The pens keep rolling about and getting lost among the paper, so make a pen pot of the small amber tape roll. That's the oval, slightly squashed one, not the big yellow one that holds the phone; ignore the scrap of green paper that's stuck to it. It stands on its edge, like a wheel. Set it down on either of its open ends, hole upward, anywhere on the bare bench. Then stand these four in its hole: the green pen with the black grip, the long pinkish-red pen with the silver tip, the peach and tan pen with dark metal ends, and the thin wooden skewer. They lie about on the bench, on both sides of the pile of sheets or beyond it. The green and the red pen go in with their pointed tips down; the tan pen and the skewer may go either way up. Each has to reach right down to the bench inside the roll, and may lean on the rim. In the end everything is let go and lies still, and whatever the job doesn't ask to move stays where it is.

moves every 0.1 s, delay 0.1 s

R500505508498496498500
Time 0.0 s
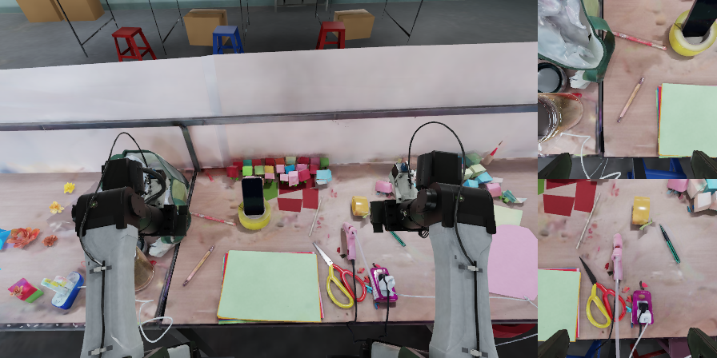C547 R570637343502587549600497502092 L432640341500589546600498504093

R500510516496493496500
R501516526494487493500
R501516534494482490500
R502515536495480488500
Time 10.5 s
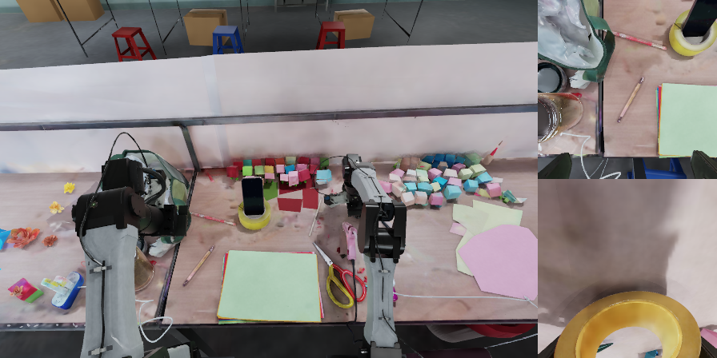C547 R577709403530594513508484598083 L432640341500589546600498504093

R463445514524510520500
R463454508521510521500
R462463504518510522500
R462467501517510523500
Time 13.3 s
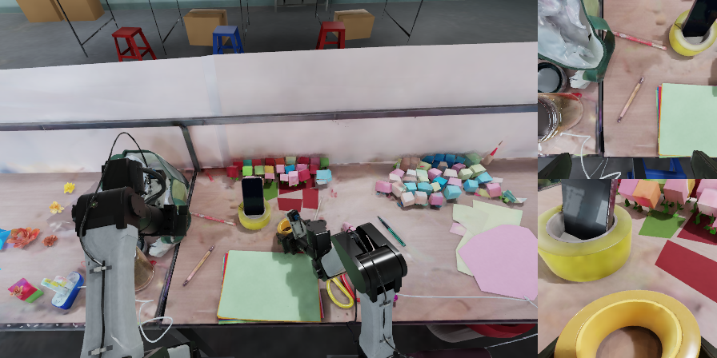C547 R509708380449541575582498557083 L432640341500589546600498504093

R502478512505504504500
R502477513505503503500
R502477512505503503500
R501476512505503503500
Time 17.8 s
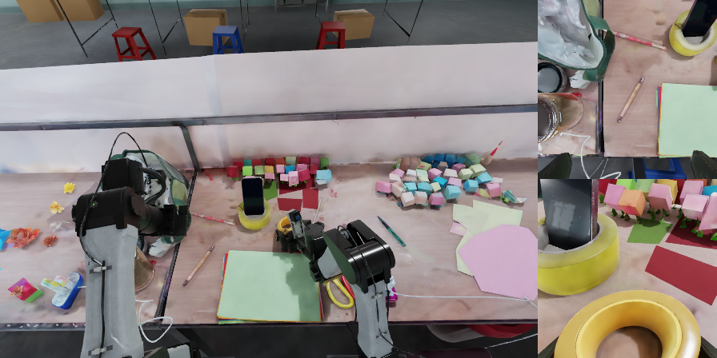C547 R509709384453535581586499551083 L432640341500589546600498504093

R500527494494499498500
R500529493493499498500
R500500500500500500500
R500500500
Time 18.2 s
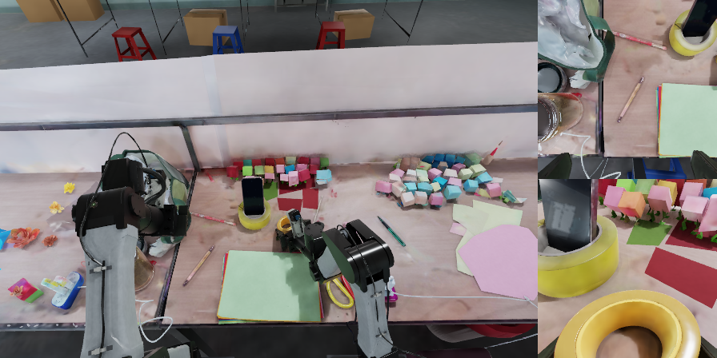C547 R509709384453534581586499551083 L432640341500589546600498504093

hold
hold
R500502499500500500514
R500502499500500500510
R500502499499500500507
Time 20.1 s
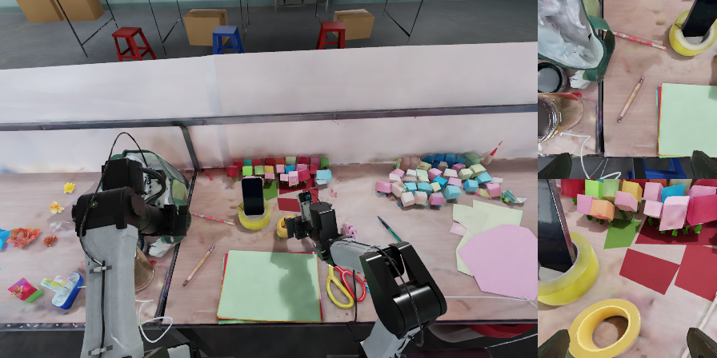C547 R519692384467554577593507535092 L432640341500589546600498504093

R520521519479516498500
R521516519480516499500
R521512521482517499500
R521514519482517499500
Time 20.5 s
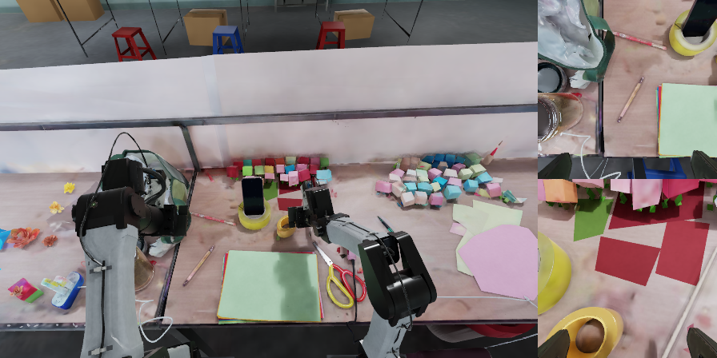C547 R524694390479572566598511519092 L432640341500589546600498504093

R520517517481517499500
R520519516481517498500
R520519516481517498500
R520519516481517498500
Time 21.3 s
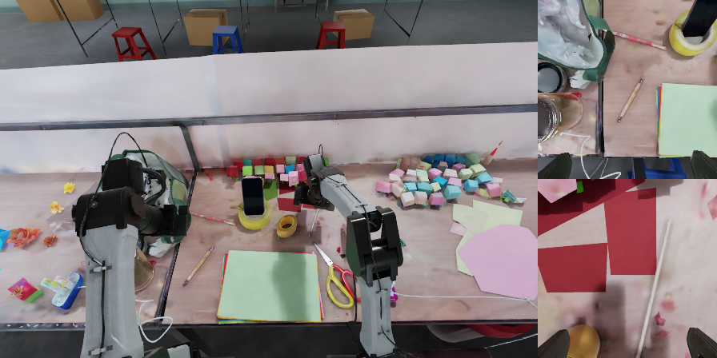C547 R534696398500594534598506484092 L432640341500589546600498504093

R523529508482518497500
R519538503485514498500
R514541500490510498500
R510540495492506498500
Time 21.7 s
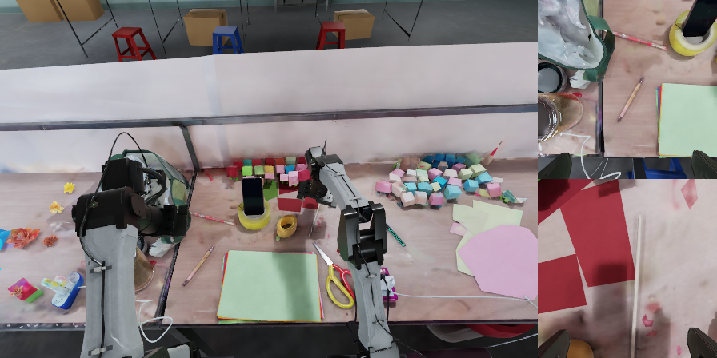C547 R539700401505598519595501468092 L432640341500589546600498504093

R507534494493504498500
R507535493493502498500
R503528493494500499500
R500520492494499499500
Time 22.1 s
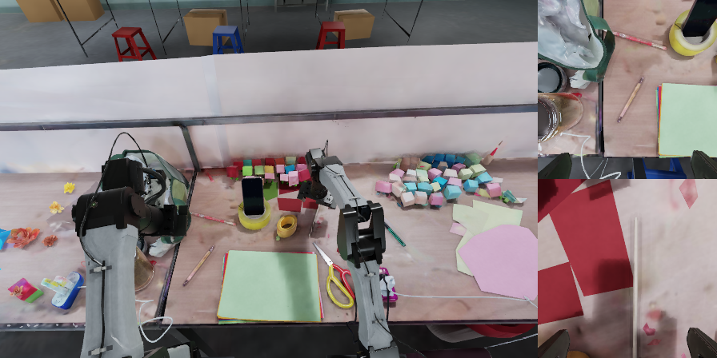C547 R539702402506598519594502465092 L432640341500589546600498504093

R500519491494499499500
R500520492494499499500
R501520492494499499500
R502520492494499499500
R502520492494499499500
R501520492494499499500
R501520492494499499500
R501520492494499499500
R502520492494499499500
R502520492494499499500
R501519492494499499500
R501519492494499499500
R501519492494499499500
R501519492494499499500
R501519492494499499500
R501518493495499499500
R501515494496499499500
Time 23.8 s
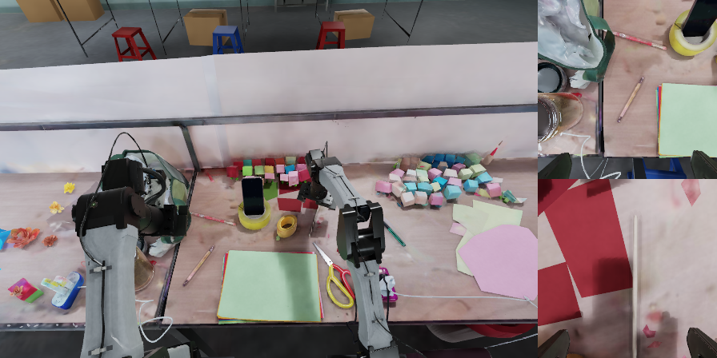C547 R539704402506598518594501465092 L432640341500589546600498504093

R501508496
R500504499
R500503499
R500503499
R501503499
R501503499
R501503499
R500503499
R501506498499499499495
R502508498499499499495
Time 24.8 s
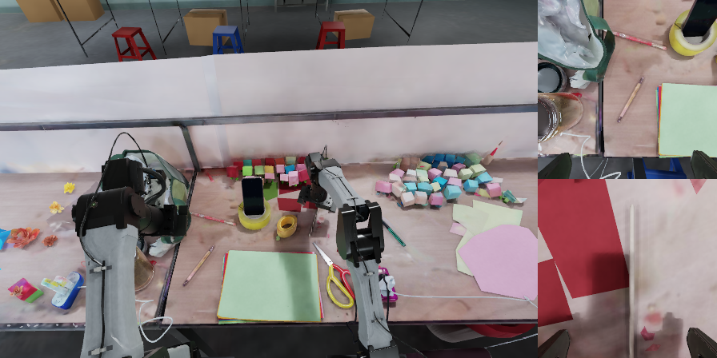C547 R540706400506599515594499466091 L432640341500589546600498504093

R502508499499499500490
R502508500500500500490
R502509501500500500490
R502509500500500500490
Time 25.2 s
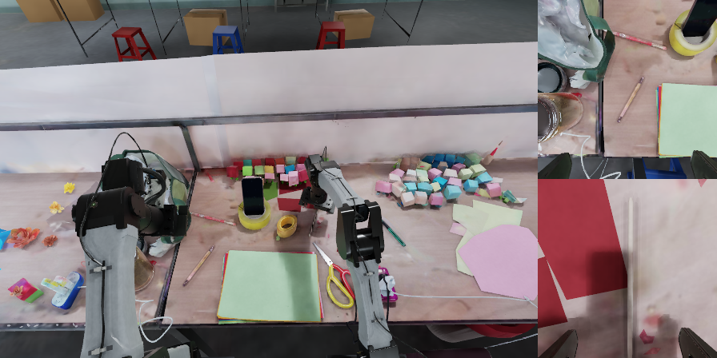C547 R540708399507599514594498466078 L432640341500589546600498504093

R502509501500500500490
R503510500500500500490
R503509500500500500490
R504509499499500500490
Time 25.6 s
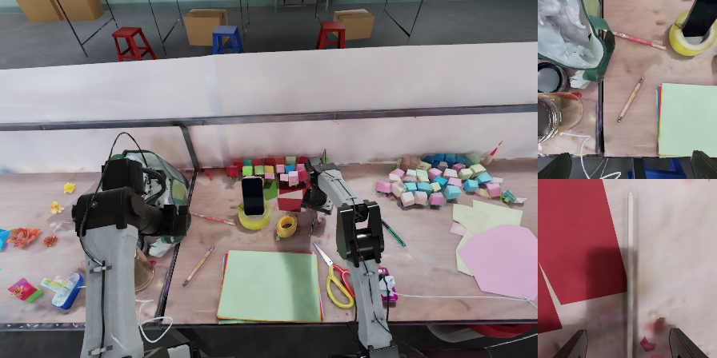C547 R540711399507599514594498466063 L432640341500589546600498504093

R504509501500500500490
R504509501500500500490
R504510500499500500490
R504511500499500500490
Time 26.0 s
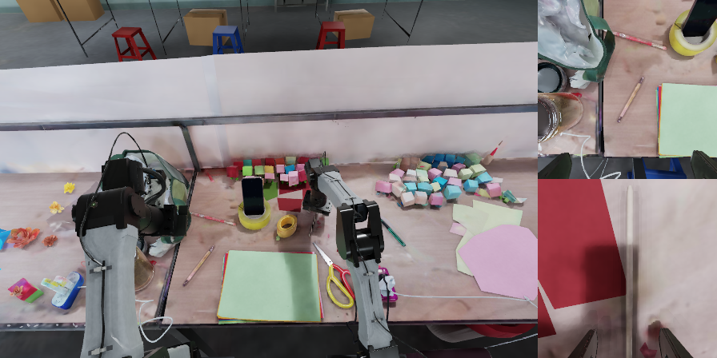C547 R540712399507599513594498466047 L432640341500589546600498504093

R504510501500500500490
R504511500500500500490
R504511500499500500493
R505511499
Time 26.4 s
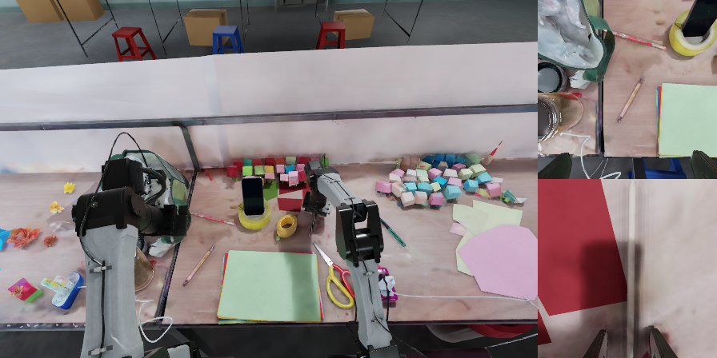C547 R540714399506599514594499467033 L432640341500589546600498504093

R505514498
R505517497
R500500500500500500500
R500500500
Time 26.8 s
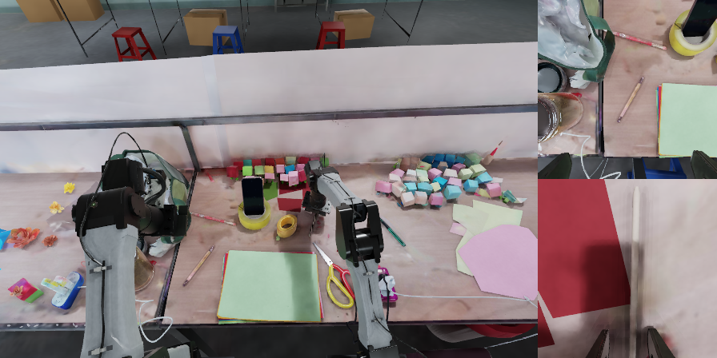C547 R539714400506599515594499467031 L432640341500589546600498504093

R500499500
hold
R500499502
R500499503
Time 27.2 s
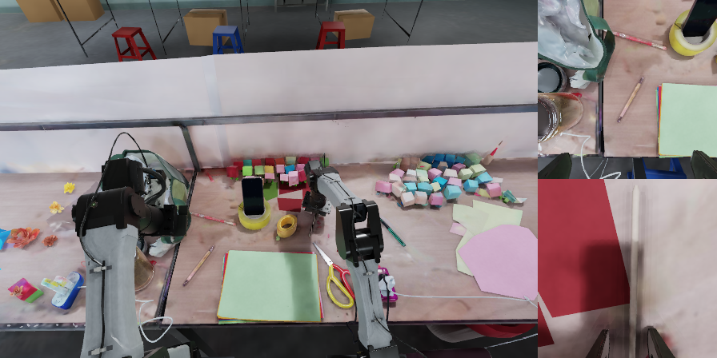C547 R539714400506599515594499467031 L432640341500589546600498504093

R500499503
R500499503501500500492
R500499503501500500492
R500499502501500500483
R500499502501500500485
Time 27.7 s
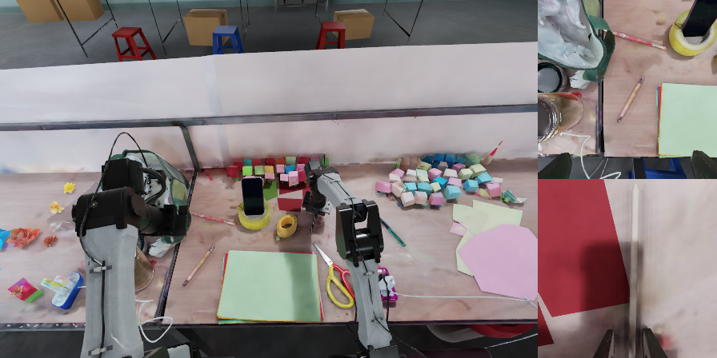C547 R539714400506599514594499467020 L432640341500589546600498504093

R500500501501500500489
R500500501501500500493
hold
hold
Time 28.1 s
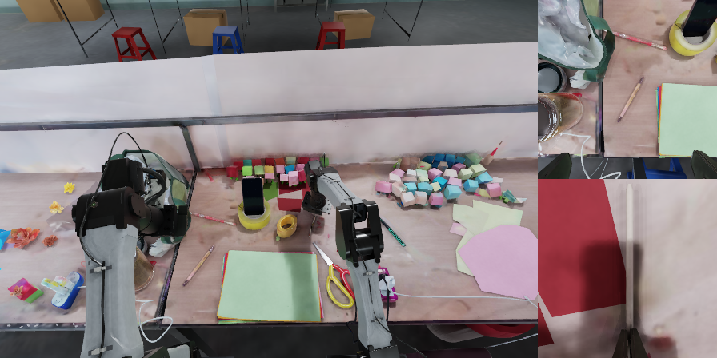C547 R539714400506599514594499467004 L432640341500589546600498504093

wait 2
R499486503502500500498
R498472505503500500498
R493456504510502498498
R487441507517504495498
R484434507524505494498
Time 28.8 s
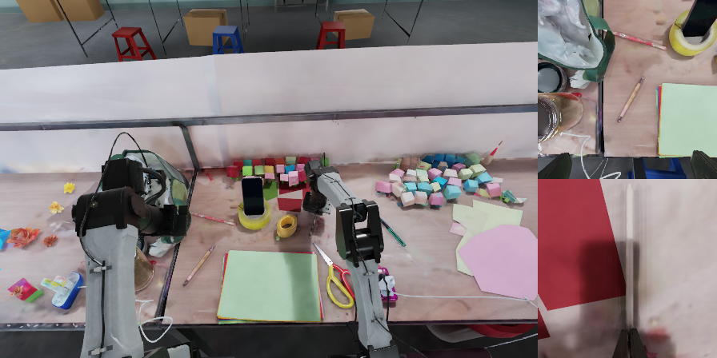C547 R539712398508599514594497467004 L432640341500589546600498504093

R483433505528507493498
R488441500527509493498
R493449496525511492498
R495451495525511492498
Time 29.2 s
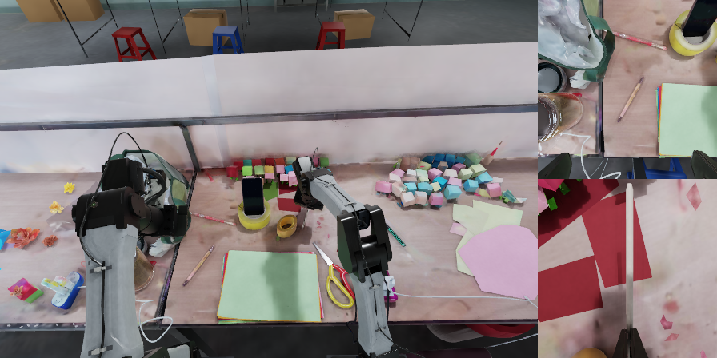C547 R532698400513591539593502464002 L432640341500589546600498504093

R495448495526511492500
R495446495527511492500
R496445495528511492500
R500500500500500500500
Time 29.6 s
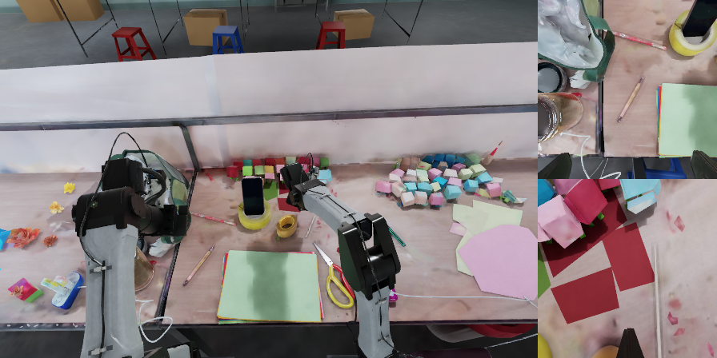C547 R527688398522577559591505459000 L432640341500589546600498504093

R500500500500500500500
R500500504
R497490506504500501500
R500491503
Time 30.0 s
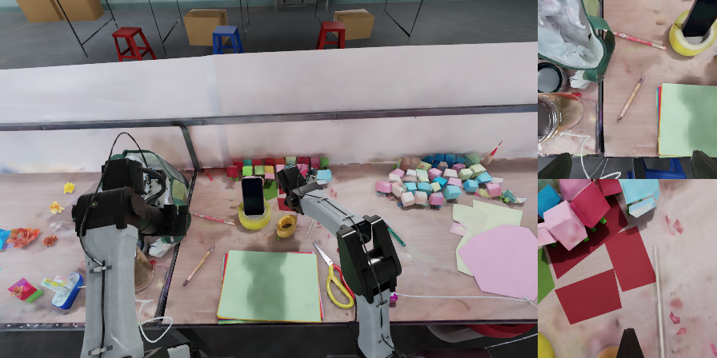C547 R527689397524576560591504459000 L432640341500589546600498504093

R500491502
R504497505498501502530
R508502507493501503530
R509506510487500506517
R511506514485500509500
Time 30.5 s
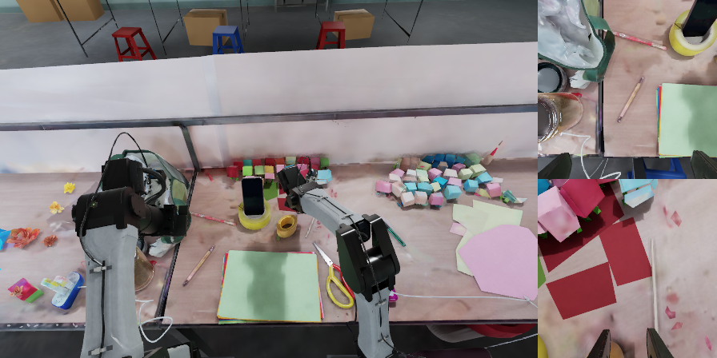C547 R528691396524581554591500459030 L432640341500589546600498504093

R510506514484500511500
R507506513483499512500
R505508511483498513500
R505509510483498514500
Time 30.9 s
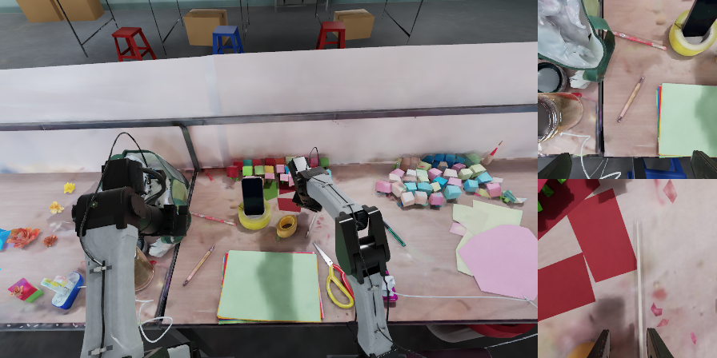C547 R534697397520593532590496457030 L432640341500589546600498504093

R507510508483498514500
R508510507484498515500
R505511506489498513500
R501511505493498510500
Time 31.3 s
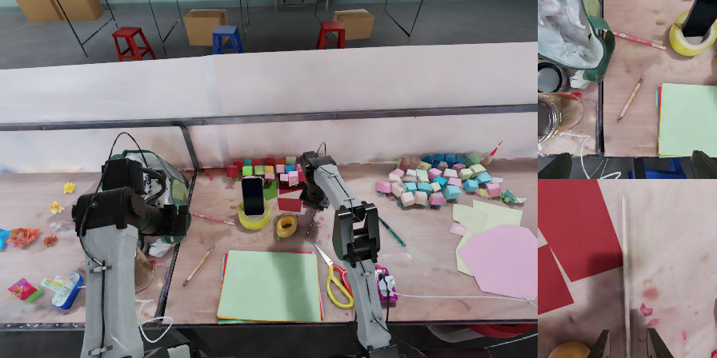C547 R538703397509599508590495457030 L432640341500589546600498504093

R498507503496498508500
R496504504499498506500
R498502504501499504500
R500499504501500503500
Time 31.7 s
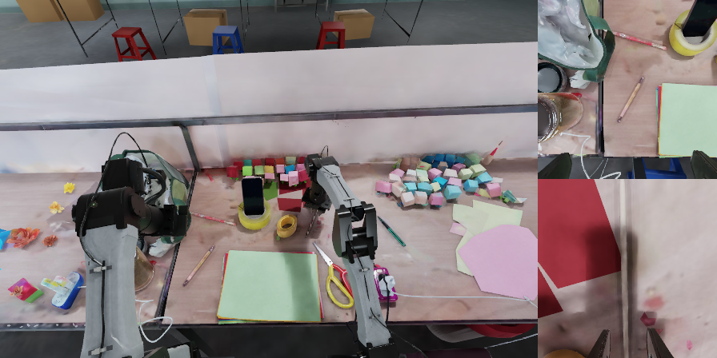C547 R538708396503600501591497459030 L432640341500589546600498504093

R499493504502500502500
R496487504503500502500
R497487504503500501500
R497487504503500501500
R498487504503500501500
R498487504503500501500
R498487504503501501500
R498487504503501501500
R499487504503500501500
R499487504503500501500
R499487504503500501500
R498487504503501501500
R498487504503501501500
R499487504503500501500
R499487504503500501500
R499487504503500501500
R498487504503500501500
R498487504503500501500
R498487504503501501500
R499487504503501501500
R499487504503501501500
R499487504503500501500
R498487504503500501500
R498487504503500501500
R499487504503500501500
R499487504503501501500
R498487504503501501500
R499490504503500502495
R500493504503500502495
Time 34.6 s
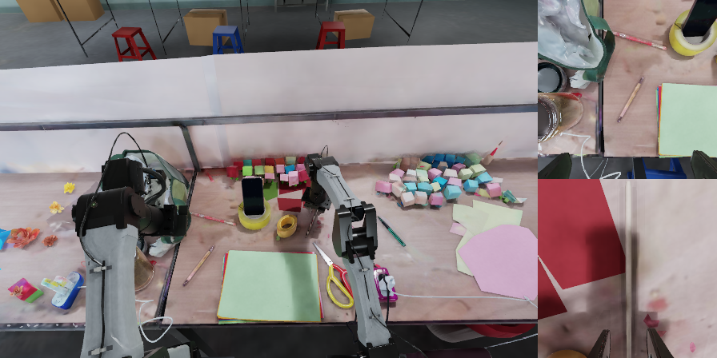C547 R538708397503600502591498459029 L432640341500589546600498504093

R500494503503500502500
R500496502
R501495503503500502500
R501492504504500502500
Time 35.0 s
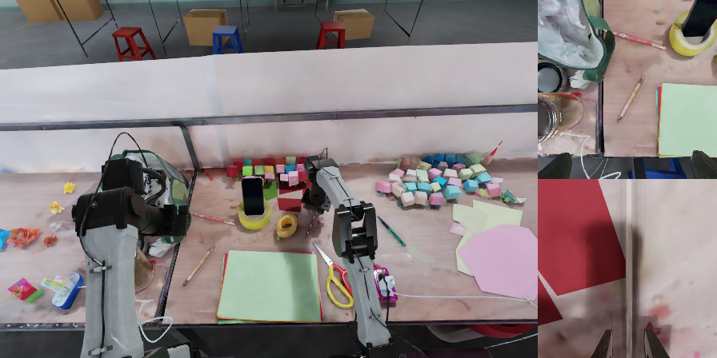C547 R538711397502600502591498459026 L432640341500589546600498504093

R502492503503500502500
R502491504503500502500
R501489505504500502500
R501491505504500502500
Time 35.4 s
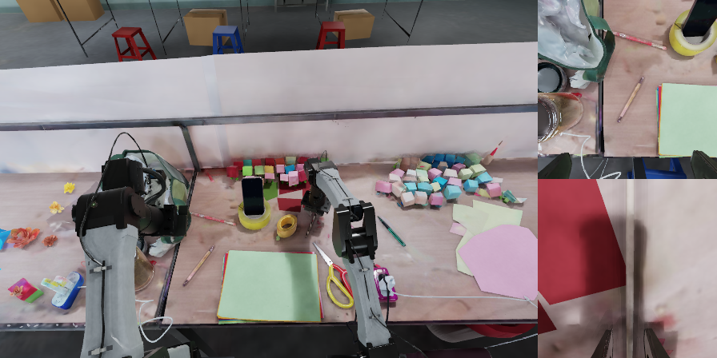C547 R538714397502600502591498460026 L432640341500589546600498504093

R502493503503500502500
R500500500500500500500
hold
hold
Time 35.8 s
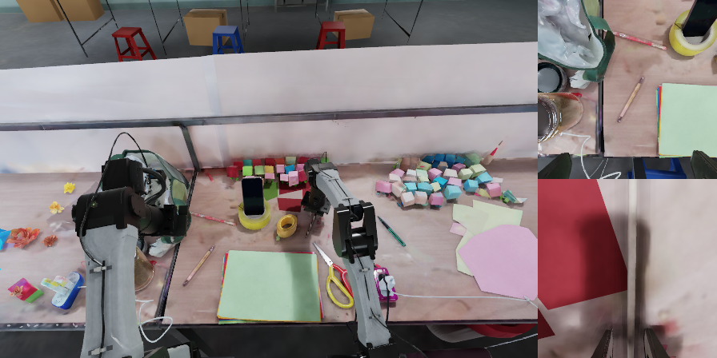C547 R538715397502600502592499460026 L432640341500589546600498504093

hold
R500499501500500500492
R500499501500500500492
R500499501500500500486
R500499501500500500488
R500499501500500500491
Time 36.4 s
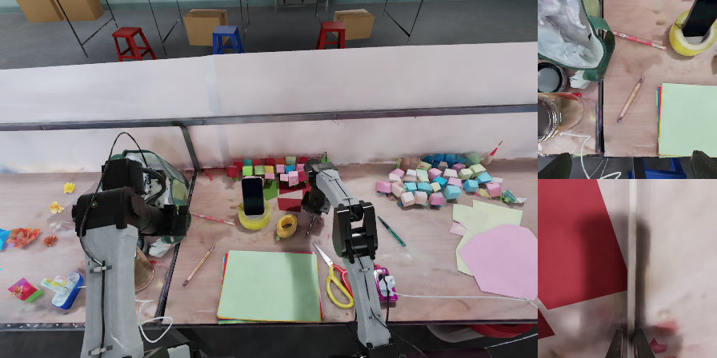C547 R538715397502600502592499460008 L432640341500589546600498504093

hold
R500499502
R500499503
R500499502
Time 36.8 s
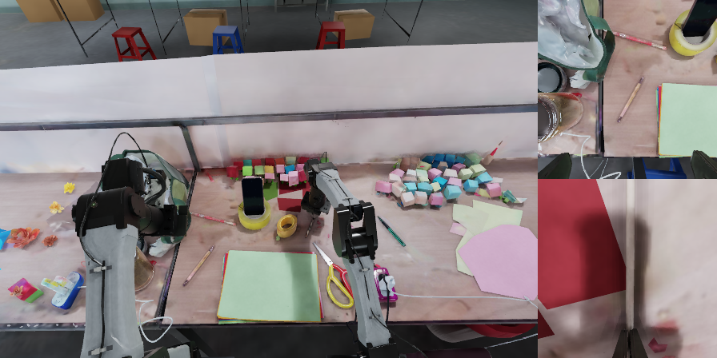C547 R538715397502600502592499460004 L432640341500589546600498504093

R500499502
R500500502
hold
R500501501
R500500500
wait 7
R499487502502500500498
R497473503503500499498
R491459503510501496498
R487446506518503494498
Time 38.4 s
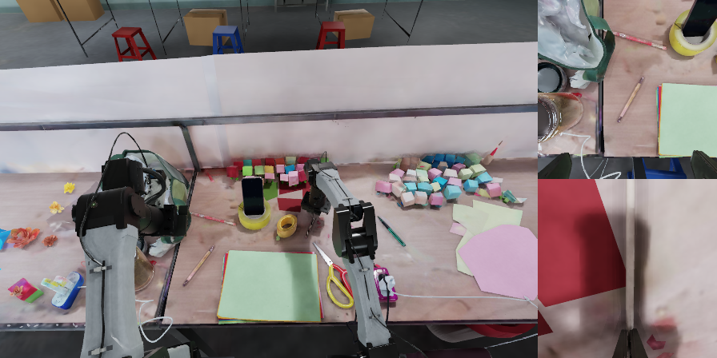C547 R538714396503600501592498460004 L432640341500589546600498504093

R484440504523504492498
R484437500525505491498
R490442498526507491498
R494448494524509491498
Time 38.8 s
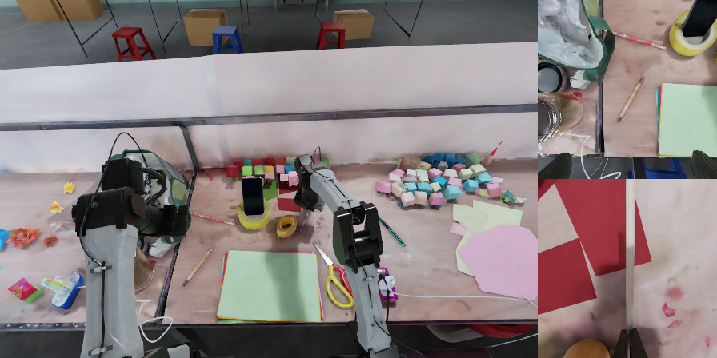C547 R531701397509597523591501460004 L432640341500589546600498504093

R497451493523509490498
R496451494524509491498
R496451495526509491498
R496452495526509491498
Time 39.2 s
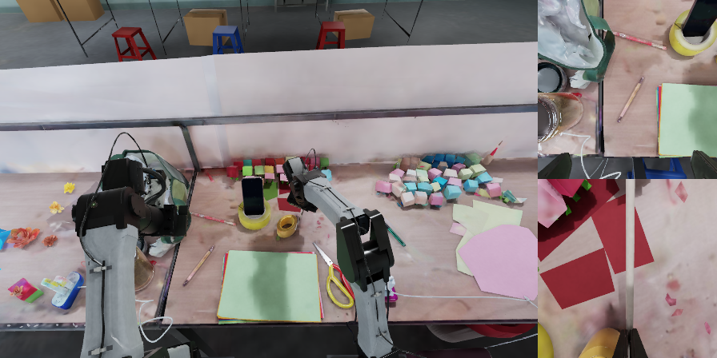C547 R527691395518588545590504456004 L432640341500589546600498504093

R496456495526509491498
R497460495526509491498
R498465494525510492498
R498467493525510492498
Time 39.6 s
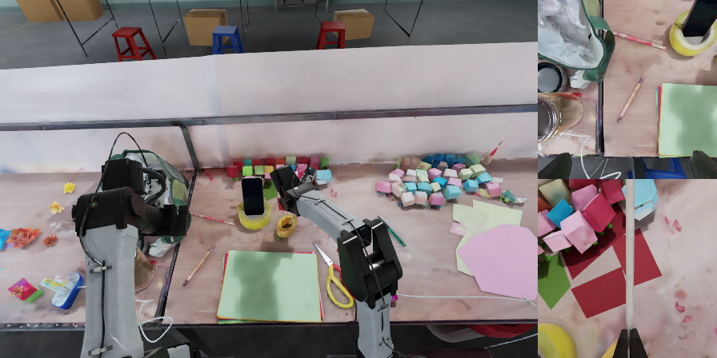C547 R522683395526572565588510454004 L432640341500589546600498504093

R501471494522509493498
R503474493518508493498
R506477494513507494498
R506478496510506496498
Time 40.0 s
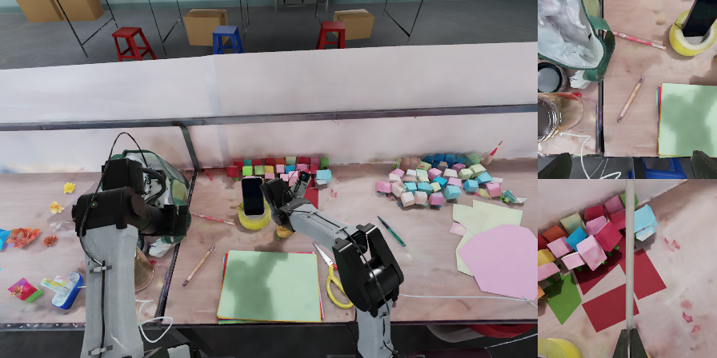C547 R520680393533556576587513452004 L432640341500589546600498504093

R506480499507505498498
R507483501505504499498
R505485502504503500498
R504486502504502500498
